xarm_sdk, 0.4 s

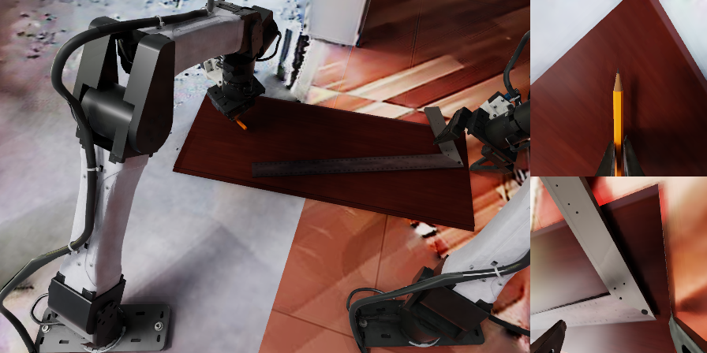R 316 -402 43, 22 30 -93, -43 -83 -37, 92. L 426 54 38, 16 12 -98, 62 -79 1, 7. Camera -106 2 617, 54 -2 -84, -2 -100 1
right.set_servo_cartesian([315.5, -401.9, 43.2, -158.2, -3.0, -28.5])
right.set_gripper_position(848)
left.set_servo_cartesian([426.1, 54.1, 38.4, 179.6, -11.3, 38.2])
left.set_gripper_position(67)

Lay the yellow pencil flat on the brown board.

right.set_servo_cartesian([307.6, -431.3, 97.5, -161.5, -7.1, -28.7])
right.set_gripper_position(843)
left.set_servo_cartesian([422.9, 55.9, 20.0, 180.9, -11.1, 38.0])
left.set_gripper_position(0)
